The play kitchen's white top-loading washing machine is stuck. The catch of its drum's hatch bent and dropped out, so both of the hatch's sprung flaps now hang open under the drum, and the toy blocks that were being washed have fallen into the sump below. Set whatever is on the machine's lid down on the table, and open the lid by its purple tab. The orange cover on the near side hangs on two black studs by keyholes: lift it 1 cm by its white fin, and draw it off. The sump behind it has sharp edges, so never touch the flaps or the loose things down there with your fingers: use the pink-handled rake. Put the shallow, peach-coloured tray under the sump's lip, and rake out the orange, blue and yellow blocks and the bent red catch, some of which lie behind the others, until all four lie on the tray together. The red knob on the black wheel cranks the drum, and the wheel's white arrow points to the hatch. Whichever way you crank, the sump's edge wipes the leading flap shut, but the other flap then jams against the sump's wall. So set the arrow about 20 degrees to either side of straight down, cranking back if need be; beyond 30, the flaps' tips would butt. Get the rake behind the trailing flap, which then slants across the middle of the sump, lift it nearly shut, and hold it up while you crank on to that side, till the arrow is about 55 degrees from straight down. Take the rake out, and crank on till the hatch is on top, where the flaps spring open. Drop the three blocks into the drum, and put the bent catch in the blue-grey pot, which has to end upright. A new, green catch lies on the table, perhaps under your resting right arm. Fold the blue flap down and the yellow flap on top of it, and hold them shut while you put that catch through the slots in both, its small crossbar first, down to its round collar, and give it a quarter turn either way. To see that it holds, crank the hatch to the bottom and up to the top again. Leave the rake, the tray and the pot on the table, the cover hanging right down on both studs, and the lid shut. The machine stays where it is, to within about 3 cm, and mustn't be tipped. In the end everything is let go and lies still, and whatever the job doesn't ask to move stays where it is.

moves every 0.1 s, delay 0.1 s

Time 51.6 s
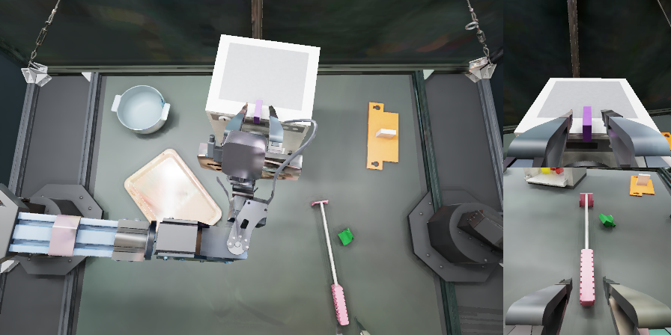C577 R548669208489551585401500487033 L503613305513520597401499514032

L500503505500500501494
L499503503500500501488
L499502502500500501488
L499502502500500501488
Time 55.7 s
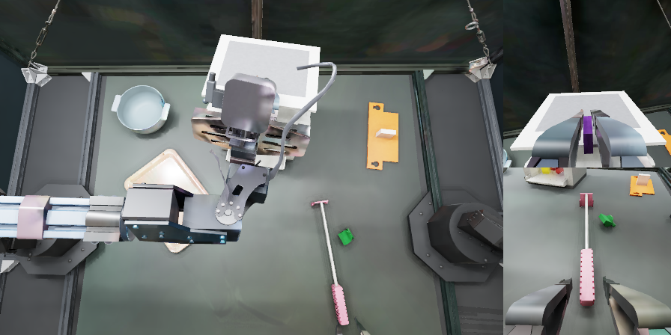C577 R548669208489551585401500487033 L504599312516534593402497518007

L502464528492505495500
L502467530491505495500
L503470532491506495500
L503473534491506495500
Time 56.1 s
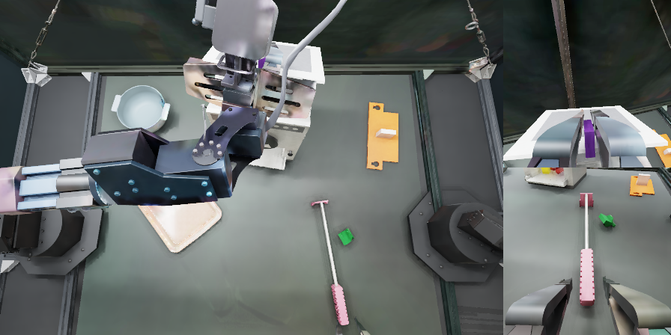C577 R548669208489551585401500487033 L506590320523543587403501525006

L503478535491507494500
L503480537491506494500
L502484538492506494500
L502488539491505495500
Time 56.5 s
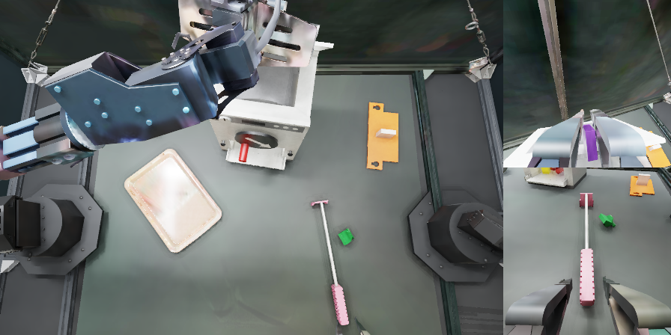C577 R548669208489551585401500487033 L509585330534552579406509534006

L500492538491504495500
L499496538492504496504
L498498535493503496500
L497501533493502497500
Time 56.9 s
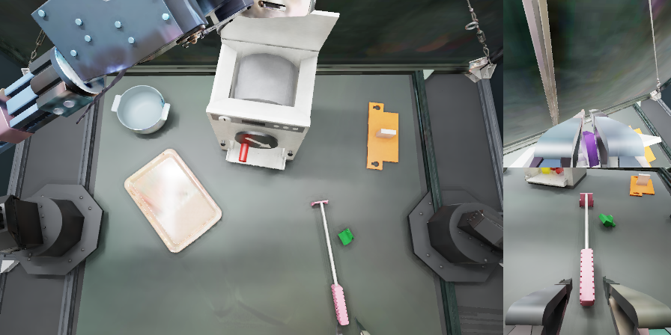C577 R548669208489551585401500487033 L511583339542557570410517540004

L495502528494500498500
L494503523496500499500
L493503517498499500504
L492503515
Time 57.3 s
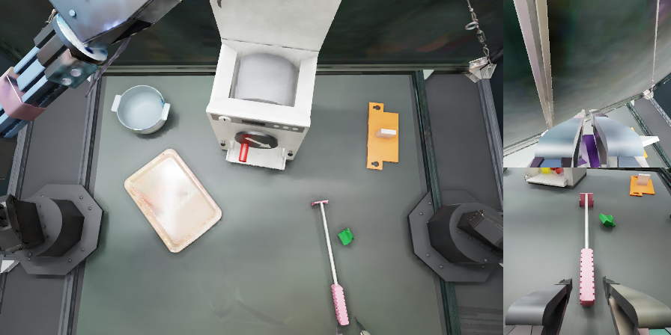C577 R548669208489551585401500487033 L512583343546559566412521542004

L491502514
L491503514
L491503514
L491503514
L491503513
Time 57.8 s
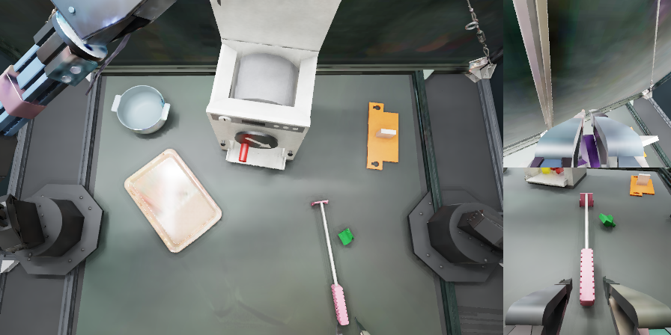C577 R548669208489551585401500487033 L512583343546559566412522542003

L492502513
L492502513
L491503512500497502500
L491503512500498502500
L491503512500497502500
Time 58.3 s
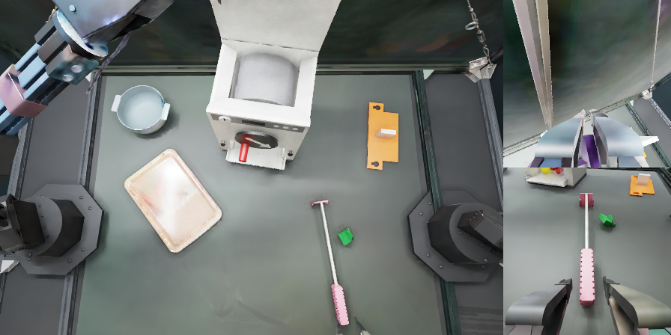C577 R548669208489551585401500487033 L512583343546559566412522542003

L491502511
L491503511
L491503511
L491502512
L492502511
L492503513
L492503514501498500500
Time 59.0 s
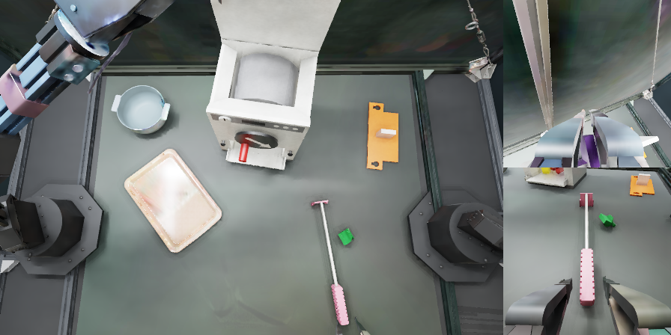C577 R548669208489551585401500487033 L512583343546560566412522542003

L493503517
L493505520502498500500
L493505522503498499500
L493507525504497499500
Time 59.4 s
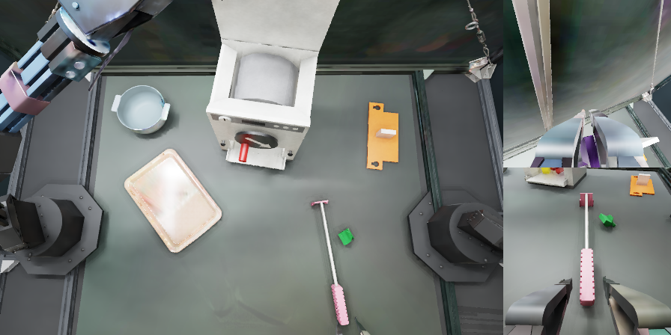C577 R548669208489551585401500487033 L513582346548557567413523543003

L493507523504497499500
L493507521503498499500
L492507519
L491508518501497501500
